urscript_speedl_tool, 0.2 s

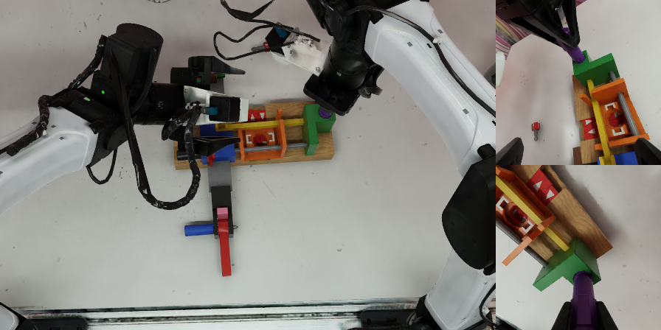R 152 723 336, 0 100 0, 56 0 83, 21. L 7 725 322, 85 49 20, -4 44 -90, 91. Camera 854, 4 95 31, 100 -4 0

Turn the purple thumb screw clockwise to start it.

speedl(in_tool([0.002, -0.004, 0.004, 0.01, -0.01, 1.61]), a=5) # right
rq_move(255) # right
speedl(in_tool([0.000, 0.000, 0.000, 0.00, 0.00, 0.00]), a=5) # left
rq_move(0) # left
